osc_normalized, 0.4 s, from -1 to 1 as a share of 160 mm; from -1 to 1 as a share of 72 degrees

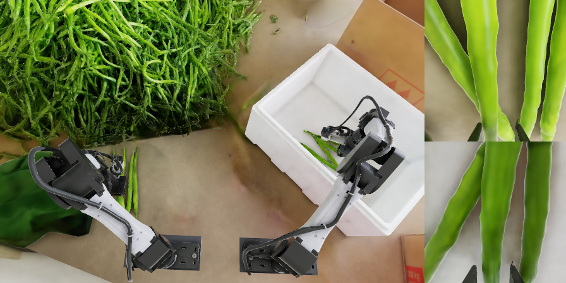R 392 -471 45, -1 1 -100, 89 -46 -2, 27. L 202 395 37, -14 -3 -99, 1 -100 3, 28. Camera 46 23 1030, 35 2 -94, 3 -100 -1

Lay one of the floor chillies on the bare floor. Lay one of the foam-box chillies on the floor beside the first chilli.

[-0.005, 0.002, -0.022, -0.002, 0.001, 0.000, 0.53, -0.010, 0.002, -0.021, 0.004, 0.002, 0.000, 0.51]
